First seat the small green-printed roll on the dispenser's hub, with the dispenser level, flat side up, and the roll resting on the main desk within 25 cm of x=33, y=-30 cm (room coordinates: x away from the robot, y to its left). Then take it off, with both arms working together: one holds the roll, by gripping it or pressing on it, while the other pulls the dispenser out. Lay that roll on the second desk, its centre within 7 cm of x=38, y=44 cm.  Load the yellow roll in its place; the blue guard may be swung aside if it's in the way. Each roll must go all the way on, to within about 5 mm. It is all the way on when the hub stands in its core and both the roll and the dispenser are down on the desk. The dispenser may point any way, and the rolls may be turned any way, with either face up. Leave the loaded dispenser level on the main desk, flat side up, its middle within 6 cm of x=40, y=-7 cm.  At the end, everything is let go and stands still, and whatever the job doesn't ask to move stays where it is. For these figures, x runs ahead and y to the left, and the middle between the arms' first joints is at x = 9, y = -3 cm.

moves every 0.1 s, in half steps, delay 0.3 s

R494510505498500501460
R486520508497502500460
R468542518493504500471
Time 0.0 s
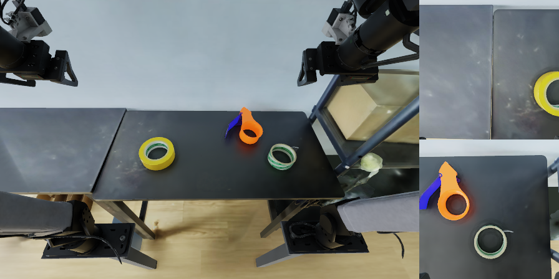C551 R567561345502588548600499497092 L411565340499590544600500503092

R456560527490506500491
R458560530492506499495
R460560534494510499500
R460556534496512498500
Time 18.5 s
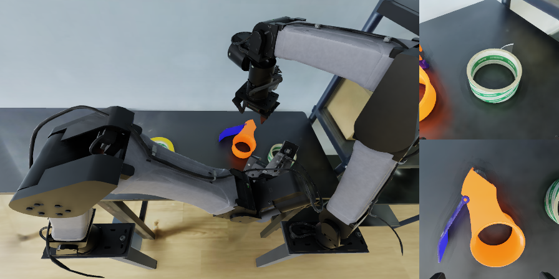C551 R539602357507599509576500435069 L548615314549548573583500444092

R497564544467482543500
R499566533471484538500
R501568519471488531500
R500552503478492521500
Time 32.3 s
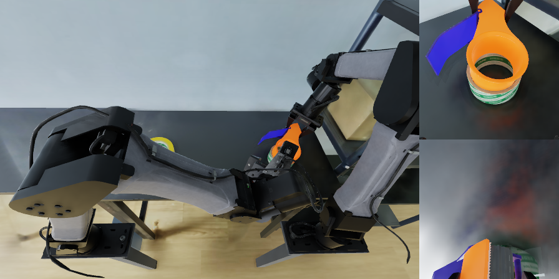C551 R577624357474596488580514442045 L548615314549548573583500444092

R503528493489500498490
R503526493489500498490
R503526493489500498490
R503528493489500498490
R503528493489500498490
R503526493489500498490
R503526493489498498490
R503526493489498498490
R503528493489500498490
R503528493489500498490
R503526493489500498490
R503522493489500498490
R503516493489500498490
R503500493489498498490
R503486493489500498490
R503476493489500498490
R503470493489498498490
R501478492489500498490
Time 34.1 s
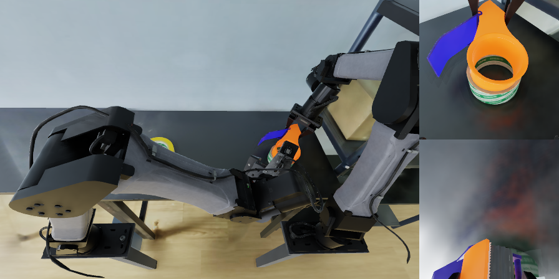C551 R577623357474596487580514442045 L548615314549548573583500444092

R502486489489500498490
R501494487489500498490
R502496489490500497490
R501496492490500497490
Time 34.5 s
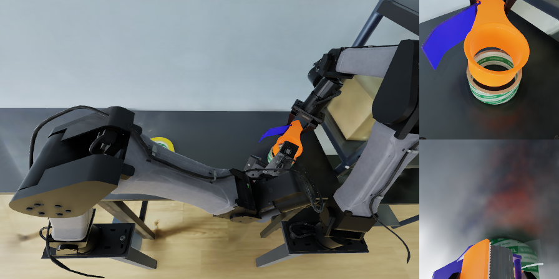C551 R577620358474596487580514442045 L548615314549548573583500444092

R503496493492500499490
R503496493492500499490
R501496494493500497490
R501496494493500497490
R501496494493500497490
R501496494493500497490
R501496494493500497490
R502498496493500497490
R504500495493500497490
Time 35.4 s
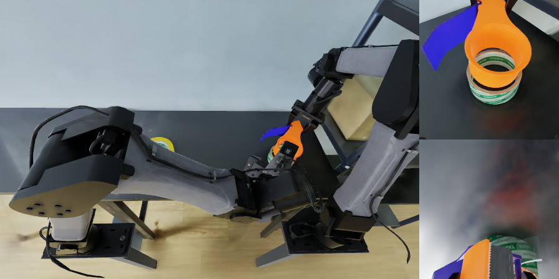C551 R577620357473595486580513441045 L548615314549548573583500444092

R504506495493500497490
R504508495493498497490
R503508498
R503510498
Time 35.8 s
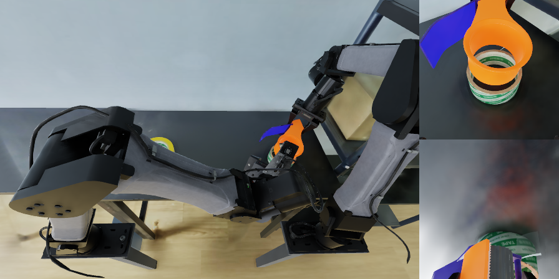C551 R577618357473595485580513441045 L548615314549548573583500444092

R503512498
R505512496
R505512496
R504510502498500497490
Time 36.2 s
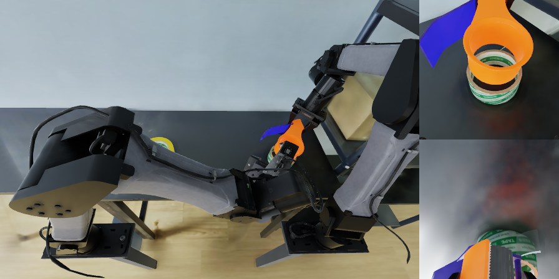C551 R577618357473595485580513441045 L548615314549548573583500444092

R503508508500500497490
R502506513505500496490
R503504518506500495490
R504504522509500496490
R502504523509500496490
R503502525511498495490
R502502523509498496490
R502502523509498496490
R502502520509498496490
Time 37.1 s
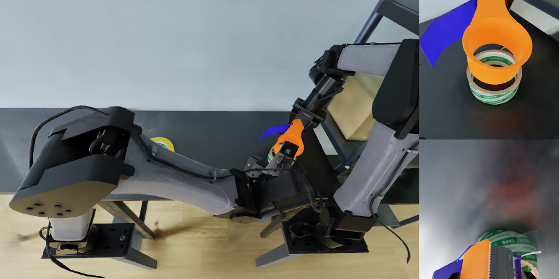C551 R577618357473595485579513441045 L548615314549548573583500444092

R501504519508498497490
R501504519508498497490
R501504519508498497490
R501504519508498497490
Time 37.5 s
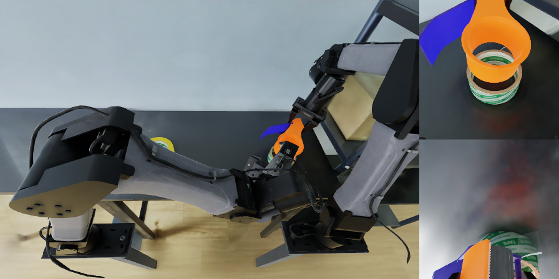C551 R577618358474595486579513441045 L548615314549548573583500444092

R501504519508498497490
R502504516506498495490
R501504512505498496490
R501504504
R500504503
R501504502
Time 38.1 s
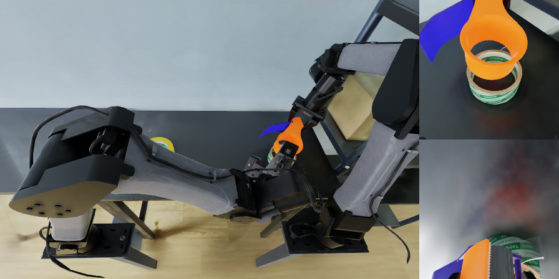C551 R577618359474596489580515441045 L548615314549548573583500444092

R500504500
hold
hold
hold
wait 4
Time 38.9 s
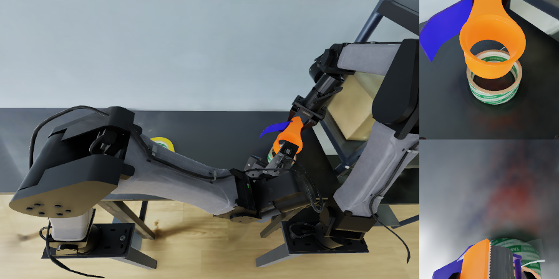C551 R577618360475596490580515442045 L548615314549548573583500444092

hold
hold
R500504497
R499508496
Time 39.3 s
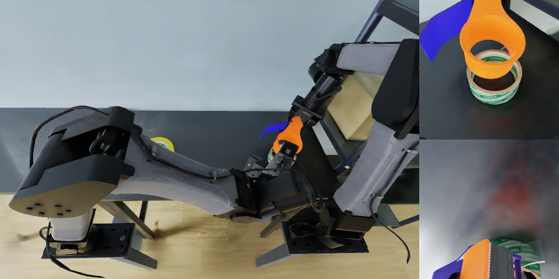C551 R577618360475596490580514442045 L548615314549548573583500444092

R498512494
R497518490
R498522484
R499522481
R499518481
R500514483
R501512484498500501490
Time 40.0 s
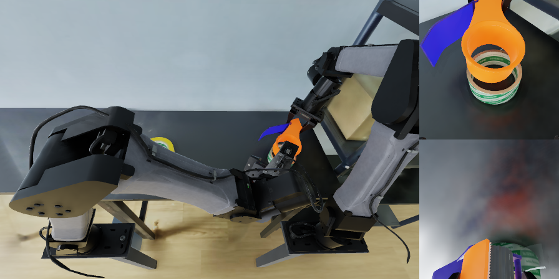C551 R577621359475596489580514442045 L548615314549548573583500444092

R501508487
R503510490497500500490
R502514489494500499490
R502512489493500500490
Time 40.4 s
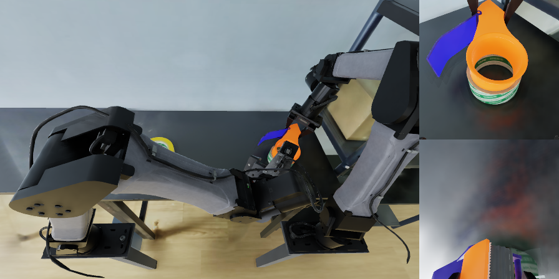C551 R577624357475596487580513442045 L548615314549548573583500444092

R502516489491500501490
R501522487488500501490
R501524487488500501490
R501524487488500501490
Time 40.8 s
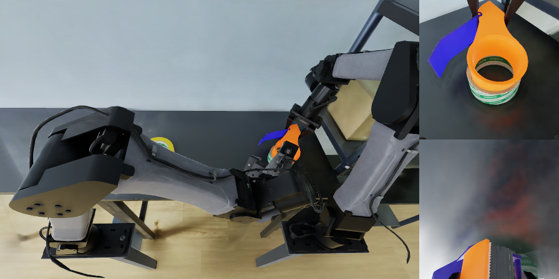C551 R577625357476596487580513442045 L548615314549548573583500444092

R502518489491500501490
R502514489491500501490
R502514489493500500490
R502514489493500500490
R502514489493500500490
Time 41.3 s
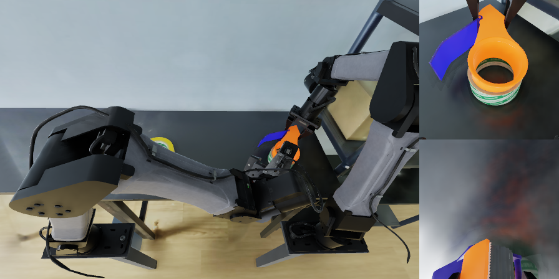C551 R577626357475596486580512441045 L548615314549548573583500444092

R500514490493500500490
R500514490491500501490
R500514490493500500490
R500512490493500500490
R500508490494500502490
R500508490
R500508490
R500508490494500502490
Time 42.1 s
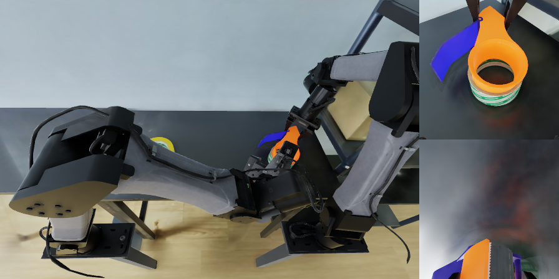C551 R577626356475596485580511441045 L548615314549548573583500444092

R501510492
R501508492
R501508492
R501506492
R501506492
R501506492
R501506492
R500504493
R500502493
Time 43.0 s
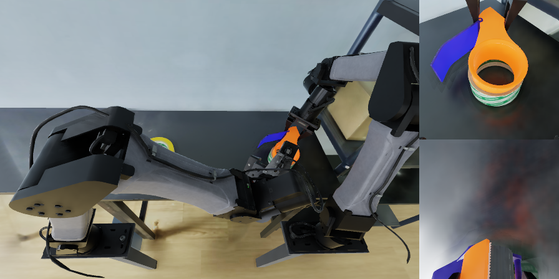C551 R577627356475596484580511441045 L548615314549548573583500444092

R500500493
R500500493
R500500493
R500500493
R500500493
R498500494
R498500494
R498500494
R498504494
R498508494496500501490
R498516494494500499490 L502510503
R499524496494500499490 L506518505502500499500
R500528497 L515544514503500498500
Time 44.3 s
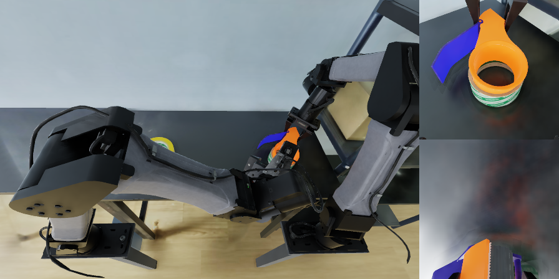C551 R577628356475595483580510441045 L548615314549548573583500444092

R503528500 L522568521506500495500
R504520505 L528584529506500495500
R503514510 L529586533508500494500
R504510512506500498490 L522558534507498493500
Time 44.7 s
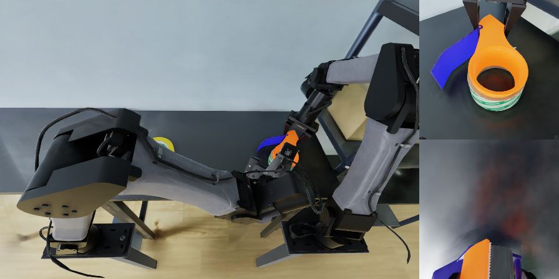C551 R577631354475594479580508441045 L550620314550547573582499443092

R504510512506500498490 L528540542507498490500
R504510512506500498490 L536526546508498487500
R504510512506500498490 L544516554506500488500
R504510512506500498490 L545510559505500489500
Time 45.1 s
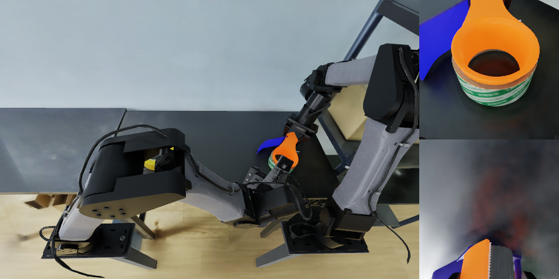C551 R577632354475594478580508441045 L552635317549546574582502443092

R504510512506500498490 L541500557503502490500
R504510512506500498490 L540494548501502492500
R503510510 L529496533501504494500
R503510510 L526500526
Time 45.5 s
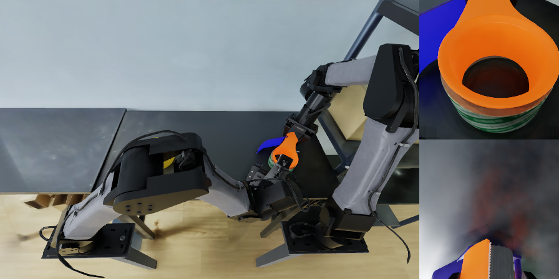C551 R577632354475594478580508441045 L558638325549543576584501445092

R501510512 L520504525
R503510510 L522506526
R503510510 L517506527
R504510512 L514506527
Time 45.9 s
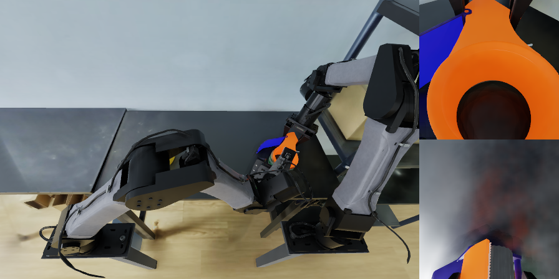C551 R577632354475594478580508441045 L562637328551541576583499445092

R503510510 L514508522
R503510510 L514510522
R503510510 L511512519
R503510510 L507512517
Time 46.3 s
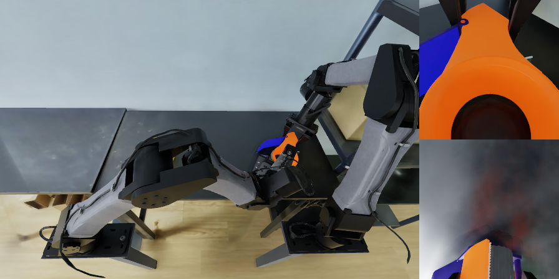C551 R577632354475594478580508441045 L564637331551541576583498445092

R501508512 L503514515
R501510512 L501514512
R503510510 L501514512
R504510512 L503514510
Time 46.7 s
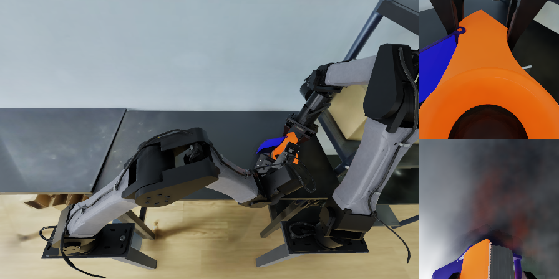C551 R577632354475594478580508441045 L565636332552540576583498445092

R504510512 L501514512
R504508512 L501514512
R503510510 L500514510
R501510512 L500514510
R501510512 L500514510
R503510510 L501516512
R504510512 L500514510
R504510512 L500514510
R503510510 L500510507
R503508510 L502508506
R503510510 L502508506
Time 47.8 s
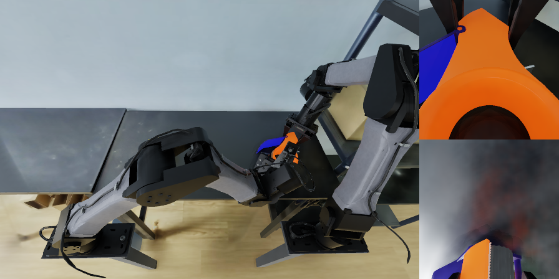C551 R577632354475594478580508441045 L565637333552541575583498444092

R503510510 L502508506
R503508510 L502508506
R503510510 L502508506
R503508510 L501508504
R503510510 L500506503
R503510510
R503510510
R503510510
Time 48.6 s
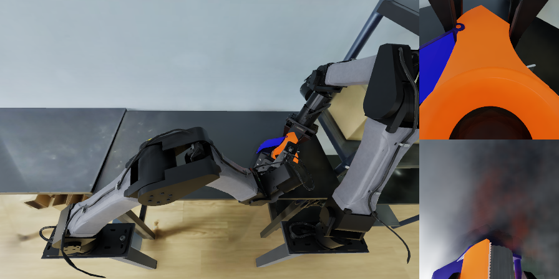C551 R577632354475594478580508441045 L565638333552541575583499444092

R503508510506500498490
R501508512508500497490
R503510510510500497490
R503508510512500496490
R503508510512500496490
R502508513512500496490
R502510513512500496490
R503510510509500496490
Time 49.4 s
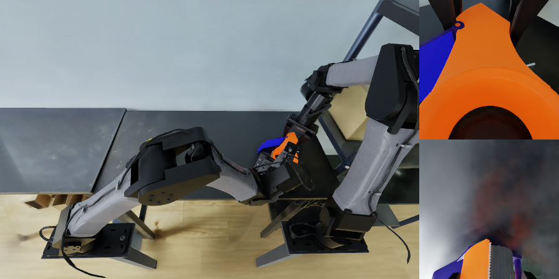C551 R577632354474595480580509441045 L565638333552542575582499443092

R503508510509500496490
R503510510506500495490
R503510510506500495490
R504510512506500495490
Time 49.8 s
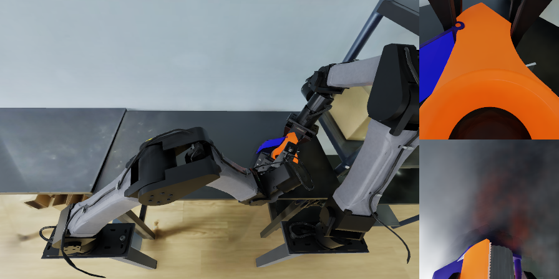C551 R577632353474595482580510441045 L565638333552542575582499443092

R504510512506500495490
R503508510506500495490
R503510510506500495490
R504510512506500495490
R504510512506500495490
R503508510506500495490
R503508510506500495490
R503510510506500495490
R503510510506500495490
R503508510506500495490
R504508512506500495490
R503508510506500495490
R503508510505500496490
R501504509 L500498500500500500460
R501500509502500496490 L500498500500500500460
R503496508500500497490 L498498501500498500460
R503492508 L498498501500498500460
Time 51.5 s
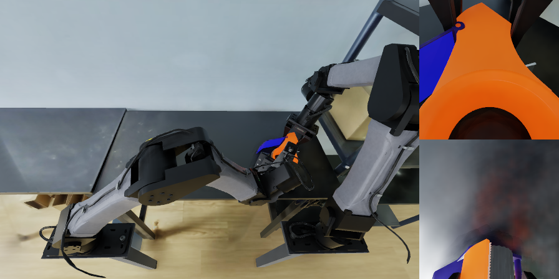C551 R577632353474595482580510440045 L565638333552542574582499443088

R502478506499500498490 L498498501500498500460
R502466506
R502452506
R502442506
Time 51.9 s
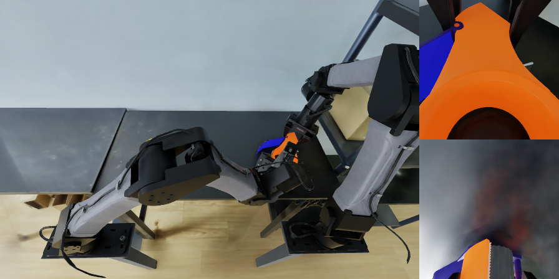C551 R577632353474595482580510440045 L565638333552542574582499443088

R501440504
R501446502
R501448502 L499502496
R501448502 L500502497
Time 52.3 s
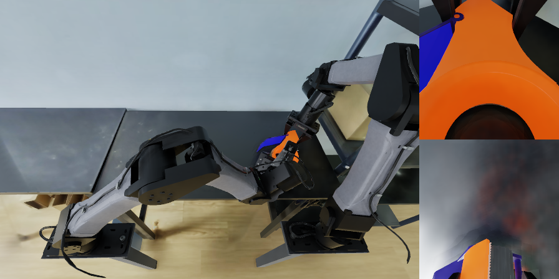C551 R577629354474595481580510440045 L565638334552541575583499444088

R501444502
R502442503
R502446503
R502446503 L502500496
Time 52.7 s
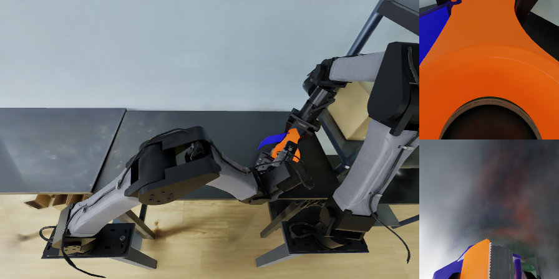C551 R577627354474594480579509440045 L565638334551542575583499444088

R502446503
R502448503
R502450503
R502452503
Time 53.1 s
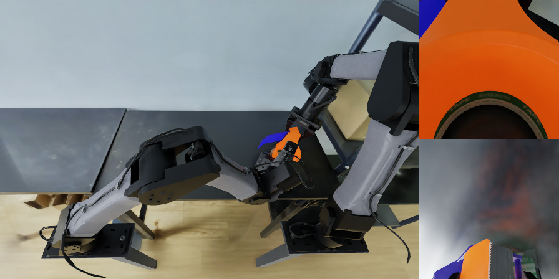C551 R577625354474594479579509440045 L565638334551542575583499444088

R502454503
R502454503
R502454503
R502454503
R502454503
R501460502
R498472494
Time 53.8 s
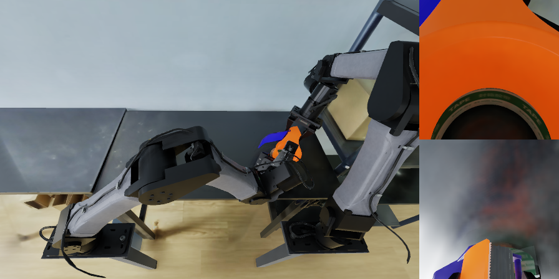C551 R577624354474594479580509440045 L565638334551542575583499444088

R497490492
R497500492
R496500495
R496502495
